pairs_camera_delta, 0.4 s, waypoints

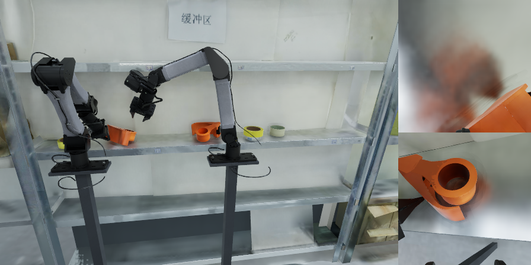R -280 -71 1029, -44 54 72, 89 35 28, 46. L -465 31 1122, 22 61 76, -25 -71 65, 0. Camera 435, 0 -94 -33

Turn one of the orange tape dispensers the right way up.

R: position x=+0 y=+0 z=+0 rotation rx=-0.2 ry=-0.3 rz=-0.7 | L: position x=+13 y=-27 z=+31 rotation rx=+4.4 ry=+2.5 rz=+2.3
